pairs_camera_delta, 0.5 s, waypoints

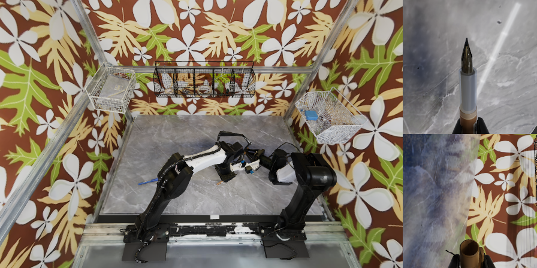R 260 101 940, -69 -41 60, -14 -74 -66, 16. L 127 237 861, 16 71 68, 38 59 -71, 10. Camera 884, 0 -63 -78

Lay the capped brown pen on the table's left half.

R: position x=-151 y=+35 z=-36 rotation rx=+4.2 ry=-0.6 rz=+1.3 grip=-16 | L: position x=-104 y=-25 z=-22 rotation rx=-21.4 ry=-9.6 rz=-17.7 grip=-10
